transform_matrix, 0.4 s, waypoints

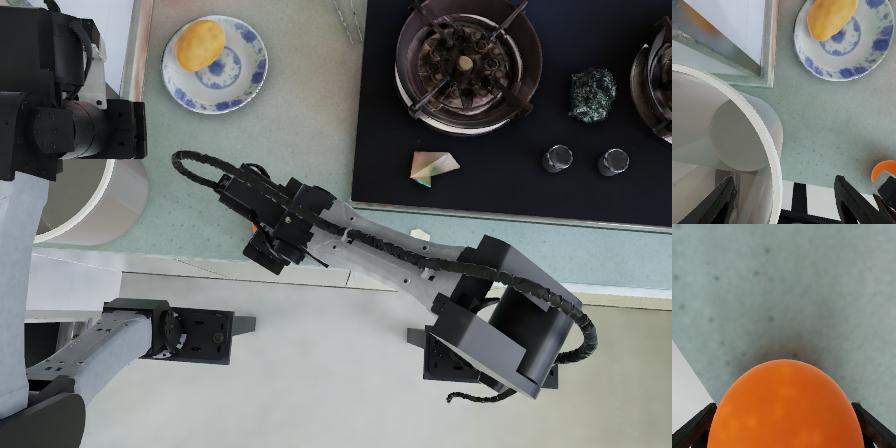R 180 90 30, 13 25 -96, 89 -46 0, 93. L 256 290 224, 35 16 -92, 10 -99 -13, 73. Camera 49 -9 816, 18 1 -98, 7 -100 0
right matrix: 0.439 0.889 0.134 0.180 0.853 -0.459 0.250 0.090 0.283 0.004 -0.959 0.030; gripper: 0.093
left matrix: 0.932 0.101 0.347 0.256 0.048 -0.986 0.159 0.290 0.358 -0.132 -0.924 0.224; gripper: 0.073

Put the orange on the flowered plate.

right matrix: 0.444 0.886 0.134 0.180 0.849 -0.464 0.253 0.089 0.286 0.001 -0.958 0.031
left matrix: 0.926 0.129 0.354 0.235 0.065 -0.980 0.187 0.292 0.371 -0.151 -0.916 0.228
